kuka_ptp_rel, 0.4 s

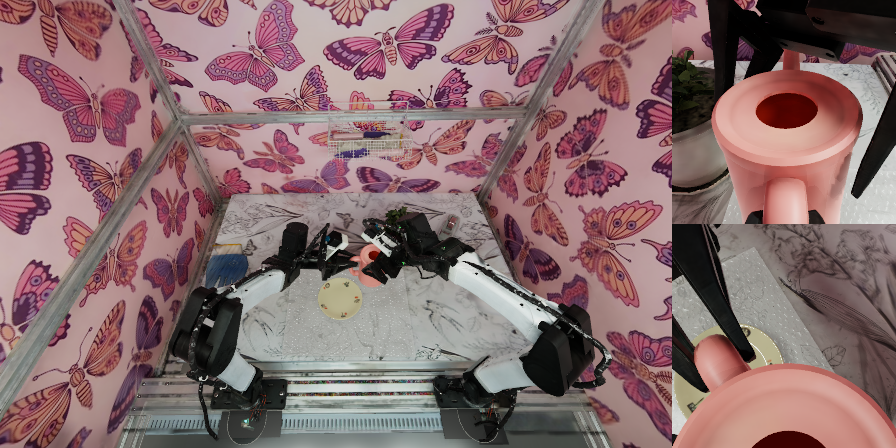R joints 33 84 70 -35 -17 -17, 306 -44 206, 36 60 -72, 84 -54 -3, 92. L joints -24 91 52 12 59 24, 303 16 204, 8 -97 -22, -100 -8 1, 18. Camera -117 60 895, 63 0 -78, -1 -100 -1

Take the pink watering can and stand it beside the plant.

R: PTP_REL {A1 -0.04, A2 -0.15, A3 -0.21, A4 0.12, A5 -0.01, A6 0.00}
L: GRIP(0.0)
